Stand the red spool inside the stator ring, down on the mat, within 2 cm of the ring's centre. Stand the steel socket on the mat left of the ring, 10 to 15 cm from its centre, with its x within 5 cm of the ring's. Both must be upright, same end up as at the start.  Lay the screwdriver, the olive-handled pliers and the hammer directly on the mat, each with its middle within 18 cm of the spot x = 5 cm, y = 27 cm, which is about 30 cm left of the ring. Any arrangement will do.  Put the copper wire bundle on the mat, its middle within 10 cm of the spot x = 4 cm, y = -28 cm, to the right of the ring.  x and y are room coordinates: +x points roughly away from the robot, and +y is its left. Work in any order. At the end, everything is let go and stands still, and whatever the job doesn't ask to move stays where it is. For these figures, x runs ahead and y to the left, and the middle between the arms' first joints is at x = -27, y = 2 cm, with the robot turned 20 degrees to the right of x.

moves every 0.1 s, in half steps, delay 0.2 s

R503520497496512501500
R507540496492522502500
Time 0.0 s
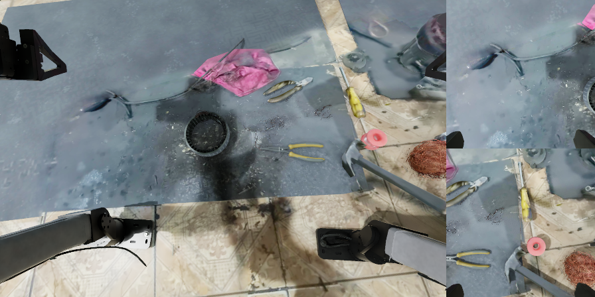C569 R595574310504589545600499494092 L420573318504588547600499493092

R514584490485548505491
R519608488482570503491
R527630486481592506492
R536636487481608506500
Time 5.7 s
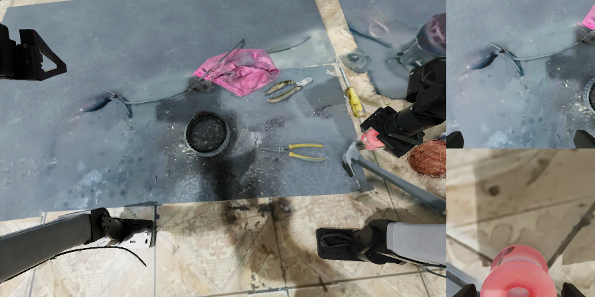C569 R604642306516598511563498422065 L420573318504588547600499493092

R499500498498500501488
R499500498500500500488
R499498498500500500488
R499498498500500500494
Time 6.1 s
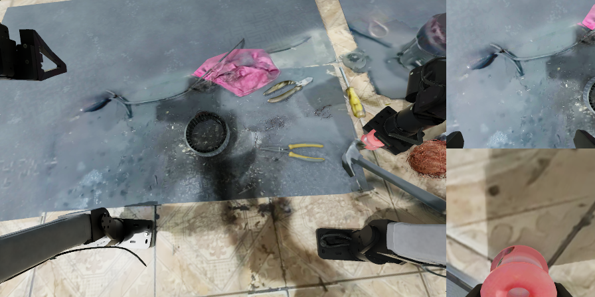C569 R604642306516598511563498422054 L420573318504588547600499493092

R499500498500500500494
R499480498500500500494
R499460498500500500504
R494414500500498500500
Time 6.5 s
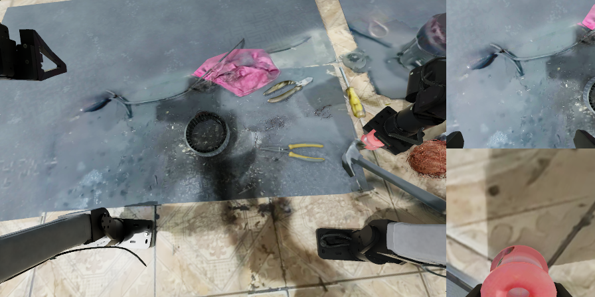C569 R604642306516598511563498422054 L420573318504588547600499493092

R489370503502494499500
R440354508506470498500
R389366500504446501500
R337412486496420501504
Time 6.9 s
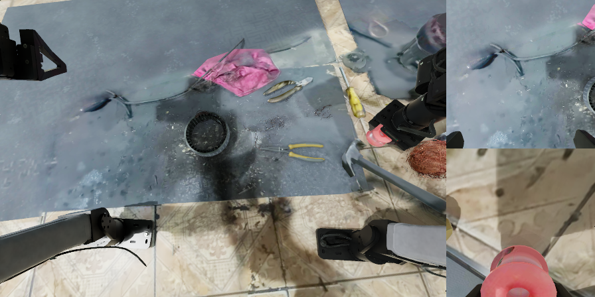C569 R604630309517598513564499424050 L420573318504588547600499493092

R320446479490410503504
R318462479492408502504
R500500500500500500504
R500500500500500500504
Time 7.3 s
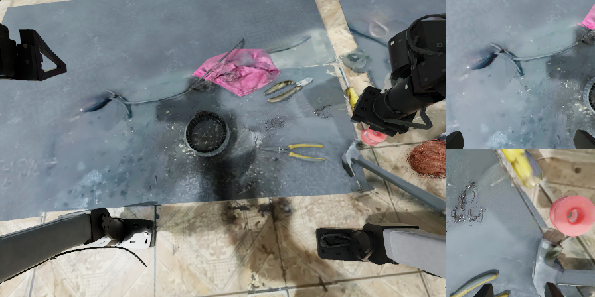C569 R577621309511598517592496461041 L420573318504588547600499493092

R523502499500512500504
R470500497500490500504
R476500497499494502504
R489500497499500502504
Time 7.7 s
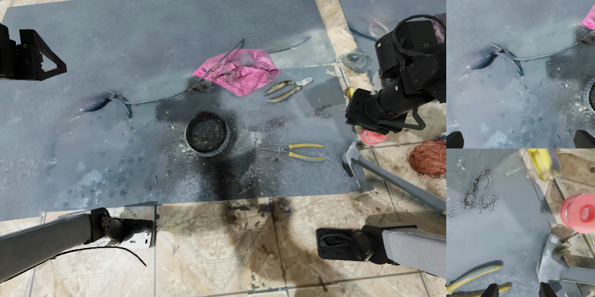C569 R578621309513598517592495461033 L420573318504588547600499493092

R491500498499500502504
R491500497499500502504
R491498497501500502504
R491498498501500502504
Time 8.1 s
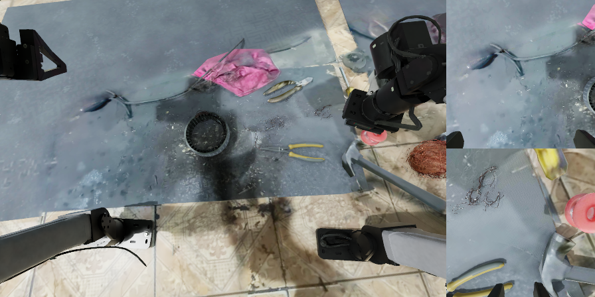C569 R578621309513598517592495461024 L420573318504588547600499493092

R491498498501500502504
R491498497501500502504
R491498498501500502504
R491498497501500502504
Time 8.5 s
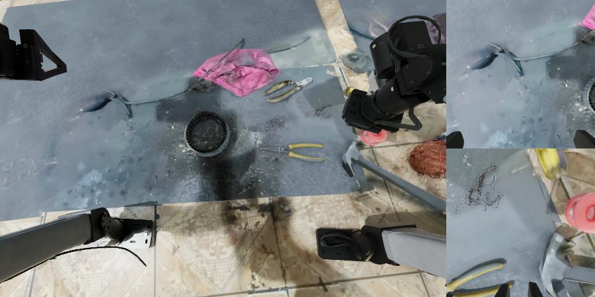C569 R578621309513598517592495461015 L420573318504588547600499493092

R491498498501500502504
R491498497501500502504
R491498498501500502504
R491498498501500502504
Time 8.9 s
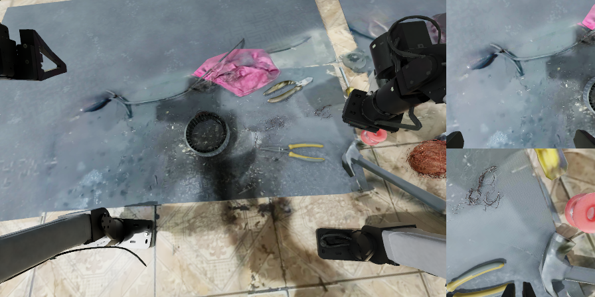C569 R578621309513598517592495461006 L420573318504588547600499493092

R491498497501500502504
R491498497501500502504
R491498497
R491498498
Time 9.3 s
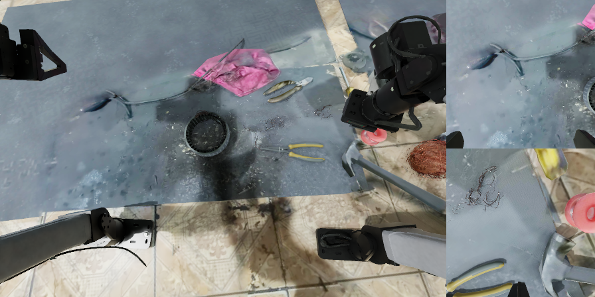C569 R578621309513598517592495461000 L420573318504588547600499493092

R502500499499502502500
R535502504497510505500
R577508506493520506500
R612512506492528509500
R620508502493526512500
R605500502500520515500
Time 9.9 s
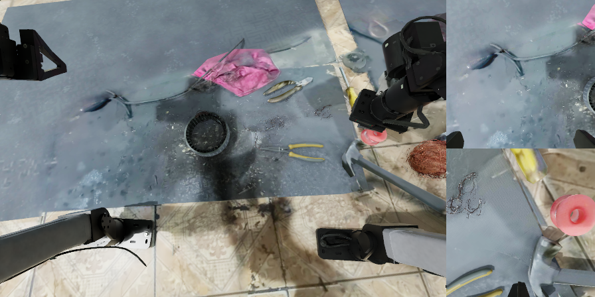C569 R592624308514599509585492448000 L420573318504588547600499493092

R571492508504510513500
R529488512507500510500
R499486519507494508500
R487484520509492508500
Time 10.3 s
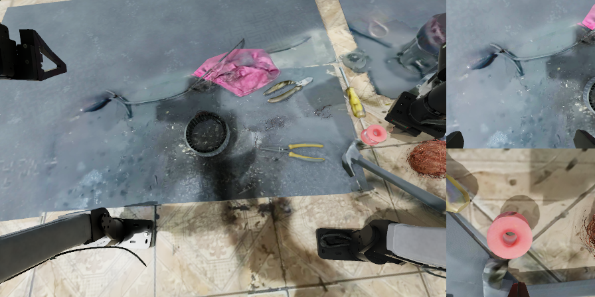C569 R606626305512599505580493440000 L420573318504588547600499493092

R489484520509496508500
R491484519508496506500
R491484519508496506500
R491484519508496506500
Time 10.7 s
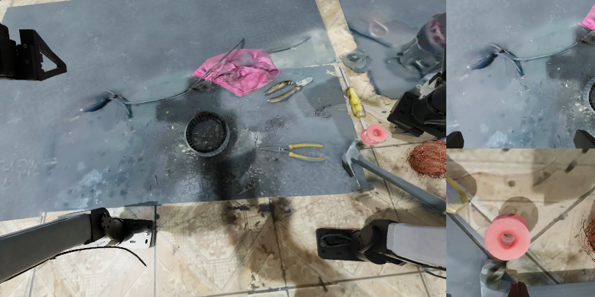C569 R605626306512599505580494441000 L420573318504588547600499493092

R491484519508498506500
R491484519508498506500
R491484519508498506500
R491484519508498506500
R491484519508498506500
R491484519508498506500
R492488515506498505500
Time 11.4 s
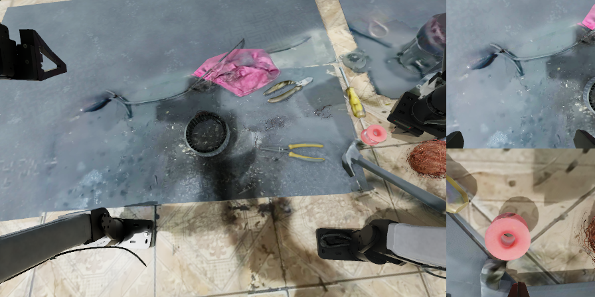C569 R605626306511599506581494441000 L420573318504588547600499493092

R494494508
R495498504
hold
hold
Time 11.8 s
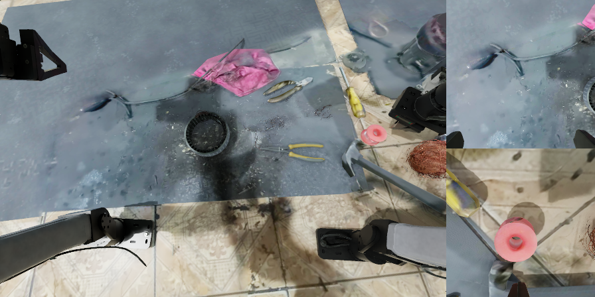C569 R605624308510599509581497441000 L420573318504588547600499493092

R496500501501498502540
R498500501501498502540
R498500501500498500540
R498500501500500500540
R500500500500500500532
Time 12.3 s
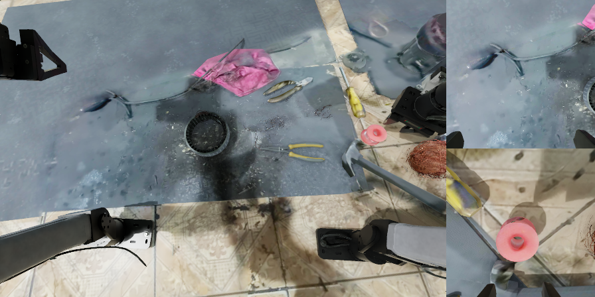C569 R605624308509599509581498442048 L420573318504588547600499493092

R500500500500500500513
hold
hold
hold
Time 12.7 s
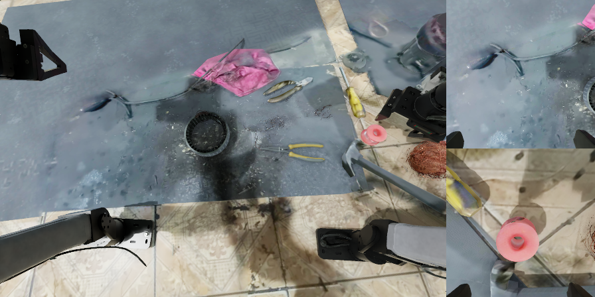C569 R605624308509599509581498442080 L420573318504588547600499493092

hold
R500516500
R501532504
R502562506
R504588505
R503588503
R505574509
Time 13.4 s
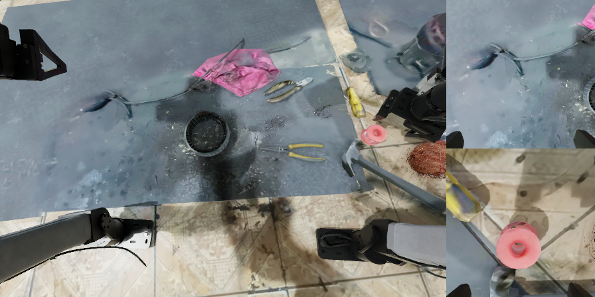C569 R605632309509599507581497442080 L420573318504588547600499493092

R508550512
R507540510
R506534505
R502534499
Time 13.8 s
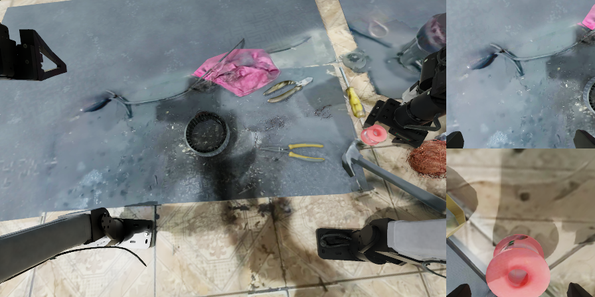C569 R605639310509599509581498442080 L420573318504588547600499493092

R500528494
R500522492
R499516490
R498516488
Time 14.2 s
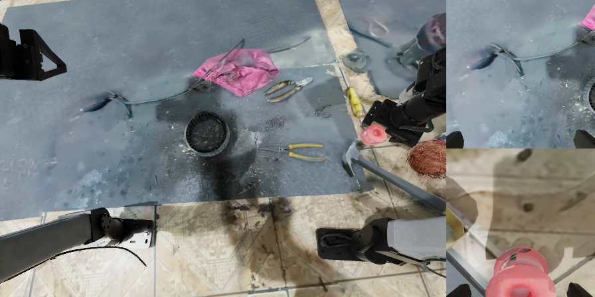C569 R606641312509599510581498442080 L420573318504588547600499493092

R498516486
R498516486
R498516486
R498516486
R498516486
R498514488
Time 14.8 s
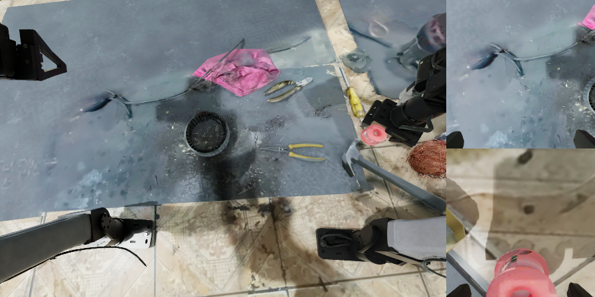C569 R606641312510599510581498442080 L420573318504588547600499493092

R501508496
R502502499
hold
hold
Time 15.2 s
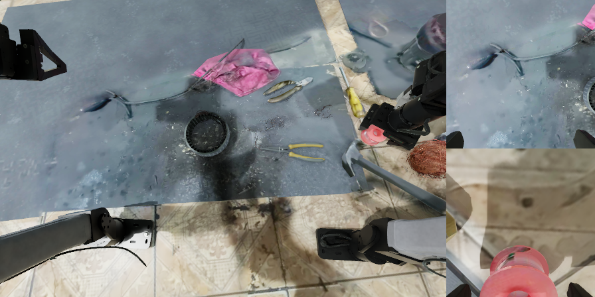C569 R605643310509599509582498442080 L420573318504588547600499493092

hold
R499502498500500500492
R501502498500500500492
R501502498498500501485
R502500499500500500485
R502500499500500500485
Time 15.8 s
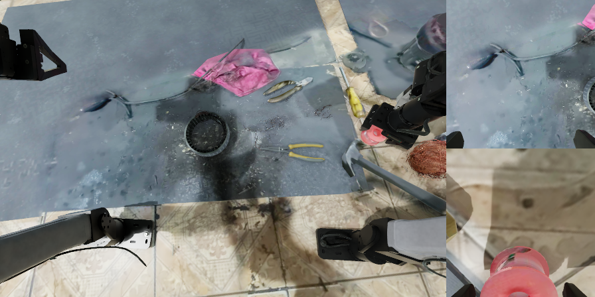C569 R605643310509599509582498443068 L420573318504588547600499493092

R502500499500500500485
R502500499500500500485
R502500499500502500485
R500500500500502500492
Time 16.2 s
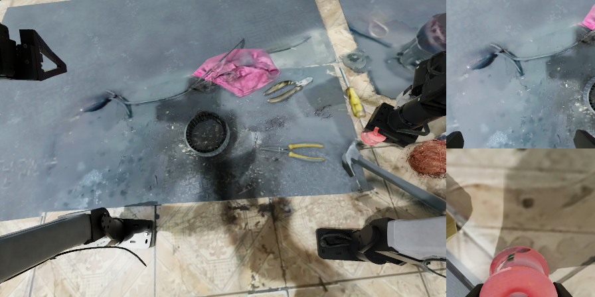C569 R605643310509599509582498443054 L420573318504588547600499493092

R500500500500500500492
R500480500500502500492
R500460500
R494414500500498500490
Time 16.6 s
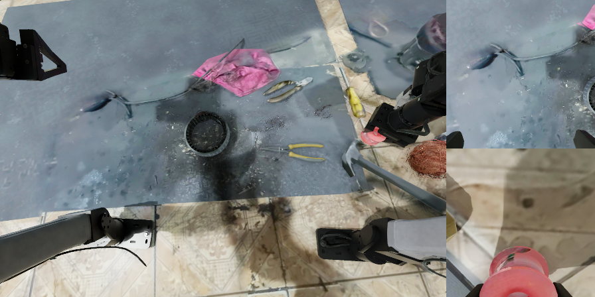C569 R605643310509599509582498443054 L420573318504588547600499493092

R488370502502496499490
R438356502504474499490
R387366492502452499490
R335408478496432501490
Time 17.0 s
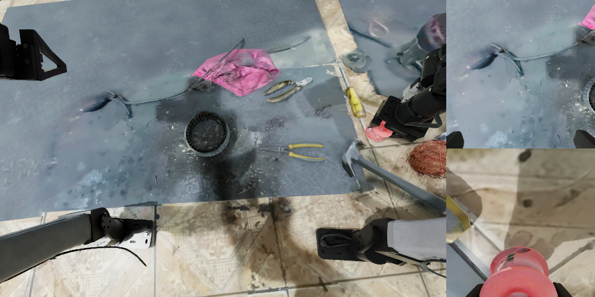C569 R602629314509599512585499448054 L420573318504588547600499493092

R321440472492424500490
R321456474494426500490
R326454483498426501490
R328450491502430501490
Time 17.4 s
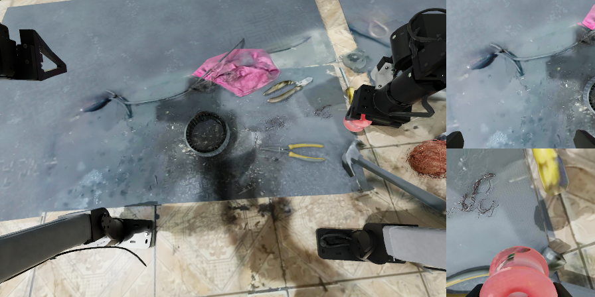C569 R576623313504599511598498483054 L420573318504588547600499493092

R329454495502432501490
R329464493499436498490
R330468490498438499490
R330468490498442499490
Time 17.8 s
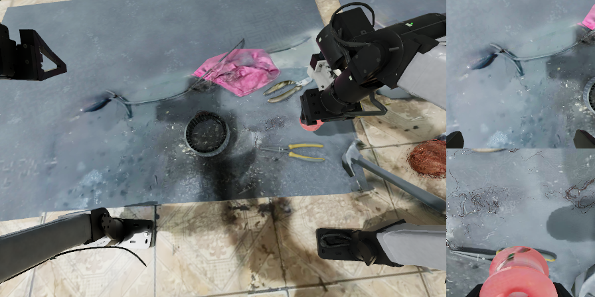C569 R546617314498599514597498523054 L420573318504588547600499493092

R333464492499444498490
R334468491499446498490
R335472487497448497490
R352490486497452497490
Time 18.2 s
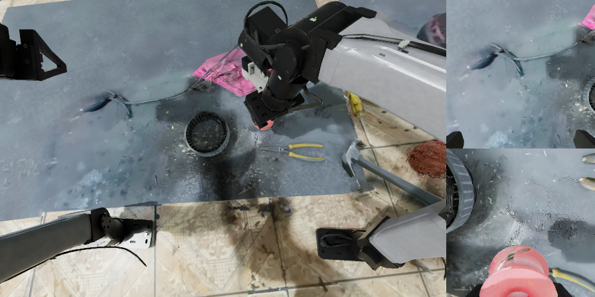C569 R516614315493599514585498553054 L420573318504588547600499493092

R366504486496456495490
R407526484494466493490
R434538488496476495490
R469536488496486495490
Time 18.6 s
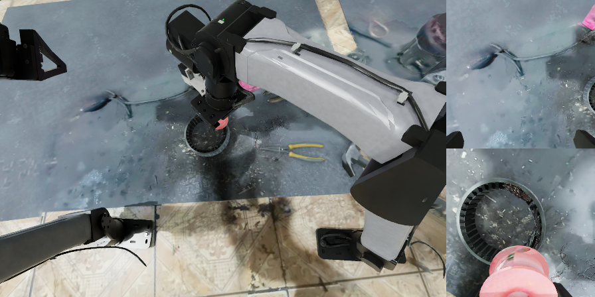C569 R490616316489599513570498572054 L420573318504588547600499493092

R483524493497492497490
R486506496
R488498495
R488492495
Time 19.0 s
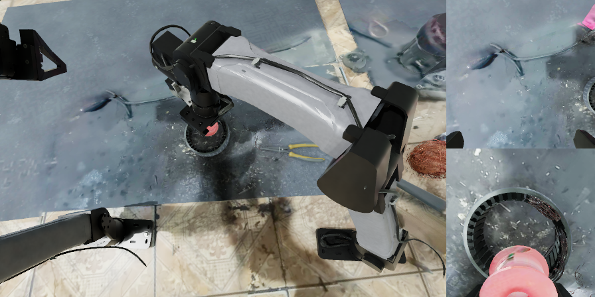C569 R488623315493599509566498575054 L420573318504588547600499493092

R488492495
R488492495
R488492495
R489492497
R487492498
R489492497
R489492497
R489490497
R489490497
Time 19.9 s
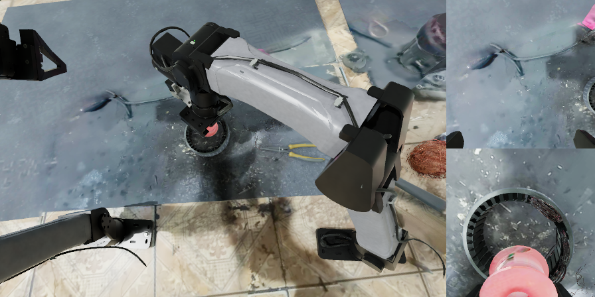C569 R487623315493599509565498576054 L420573318504588547600499493092

R489490497
R491490497
R491492497
R493494496
R495494497
R495494497
R495494497
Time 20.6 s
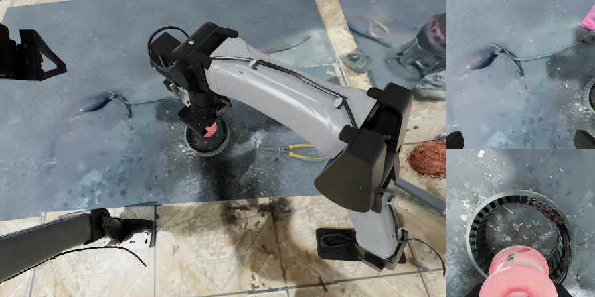C569 R486623315492599509565498576054 L420573318504588547600499493092

R495514497
R493532498
R491554498
R492570500501498502490
R489572503
R484568509
R483554511
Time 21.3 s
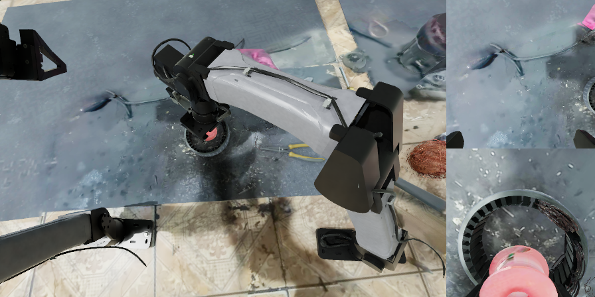C569 R487632314493599508565498576054 L420573318504588547600499493092

R484546509
R491538505
R493534504
R496526501
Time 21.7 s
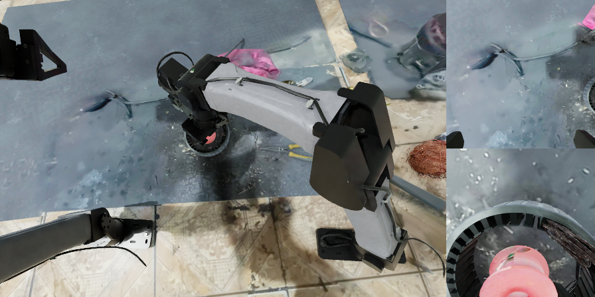C569 R485638316491599509565498576054 L420573318504588547600499493092

R498520499
R501516498
R503514497
R503514495
